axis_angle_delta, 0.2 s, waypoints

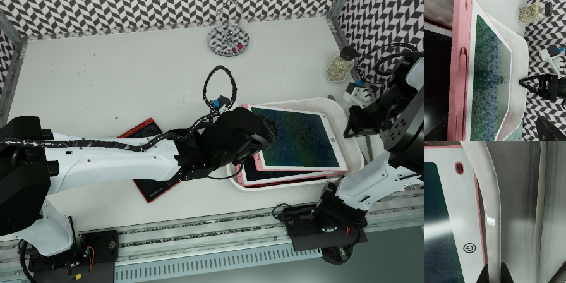R 198 -420 62, 2 22 -98, -1 -98 -22, 7. L 183 -163 146, 45 -70 -56, 8 -59 80, 70. Camera -109 -5 704, 46 -6 -89, -13 -99 0

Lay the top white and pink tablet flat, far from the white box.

right position: -1.6 0.6 -0.9; rotation: 0.33 0.95 0.02 4.1; gripper: 0.0
left position: 0.0 -0.5 3.0; rotation: -1.00 -0.05 -0.03 6.6; gripper: 7.0
